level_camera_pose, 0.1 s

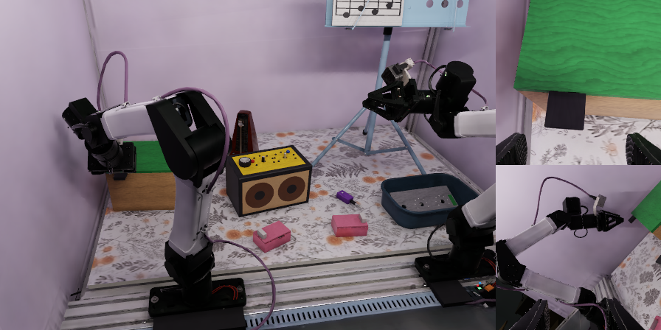R 290 343 859, -100 -4 -5, -6 78 62, 30. L -322 513 834, -10 73 68, 99 2 13, 53. Camera 688, 0 52 85, 100 -1 0
R573586465400496495494578562030 L420628459490573568599502513053

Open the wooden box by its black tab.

R572586465400496495494578562030 L418631458493576565599499512054
